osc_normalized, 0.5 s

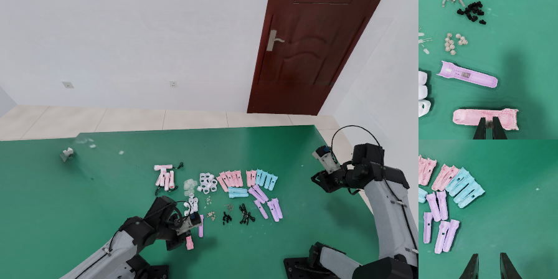R 254 -351 198, 53 19 -83, 35 -94 0, 23. L 123 140 58, 12 -57 -81, -97 -26 3, 9. Camera -93 70 807, 68 -3 -73, -5 -100 0

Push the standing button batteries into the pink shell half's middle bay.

[0.000, 0.000, 0.000, 0.000, 0.000, 0.000, 0.48, 0.012, -0.004, -0.064, 0.016, -0.019, -0.023, 0.86]
